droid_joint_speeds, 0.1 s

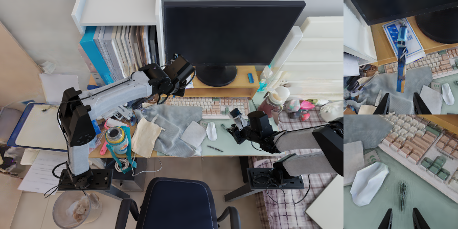R joints 27 79 8 24 -7 -8, 231 -245 53, 55 42 -73, 60 -80 0, 29. L joints -55 114 104 -50 -23 -35, 336 18 245, 59 -16 -79, -25 -97 0, 33. Camera -153 28 895, 48 1 -88, 0 -100 -1

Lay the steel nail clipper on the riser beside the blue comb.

[0.12, 0.32, 0.06, 0.32, 0.17, 0.18, 0.68, 0.00, 0.00, 0.00, 0.00, 0.00, 0.00, 0.64]
